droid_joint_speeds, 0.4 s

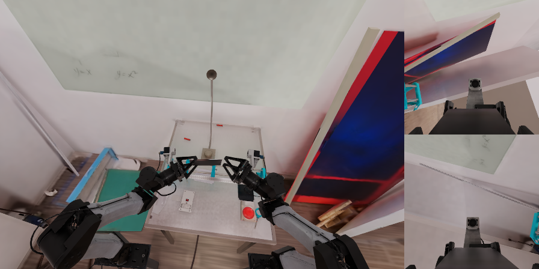R joints 20 73 27 54 -37 81, 308 -87 283, 54 84 11, 26 -3 -97, 94. L joints -31 80 29 60 26 -83, 305 42 276, 54 -83 14, -25 0 97, 78. Camera -64 -4 883, 65 3 -76, 7 -100 2

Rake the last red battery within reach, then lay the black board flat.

[0.01, -0.01, 0.00, -0.01, 0.01, 0.00, 0.00, 0.00, 0.01, 0.00, 0.00, 0.00, 0.01, 0.32]
